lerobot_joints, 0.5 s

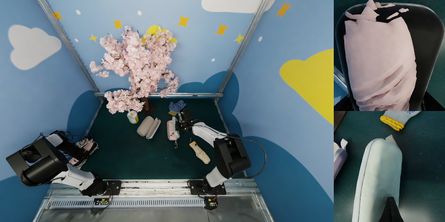R joints 24 95 57 -18 -5 17, 378 -155 88, 48 26 -84, 12 -97 -23, 0. L joints 48 96 54 -46 1 74, 190 503 29, 4 -2 -100, -43 -90 0, 83. Camera -52 -54 803, 63 -2 -78, -1 -100 2
{"right_j1.pos": 23.7, "right_j2.pos": 94.9, "right_j3.pos": 56.7, "right_j4.pos": -18.0, "right_j5.pos": -4.9, "right_j6.pos": 17.5, "right_grip.pos": 0, "left_j1.pos": 47.8, "left_j2.pos": 96.1, "left_j3.pos": 54.0, "left_j4.pos": -46.1, "left_j5.pos": 1.5, "left_j6.pos": 74.0, "left_grip.pos": 92}

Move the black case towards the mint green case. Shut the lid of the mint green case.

{"right_j1.pos": 33.2, "right_j2.pos": 101.9, "right_j3.pos": 62.6, "right_j4.pos": -20.4, "right_j5.pos": 5.6, "right_j6.pos": 25.3, "right_grip.pos": 0, "left_j1.pos": 47.7, "left_j2.pos": 96.1, "left_j3.pos": 53.7, "left_j4.pos": -46.2, "left_j5.pos": 1.1, "left_j6.pos": 73.9, "left_grip.pos": 46}
